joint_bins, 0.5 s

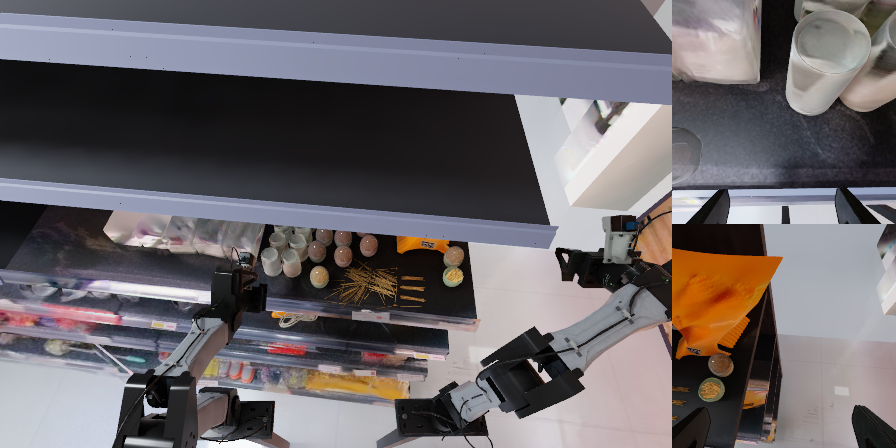R joints -64 91 95 -62 -49 -48, 273 -524 313, 83 1 -56, -1 -100 -3, 92. L joints -4 71 28 -6 2 3, 309 222 68, 64 -9 -76, -13 -99 0, 67. Camera -99 8 981, 56 -2 -83, -1 -100 1

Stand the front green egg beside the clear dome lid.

128 128 128 128 128 128 255 73 132 126 139 88 89 188
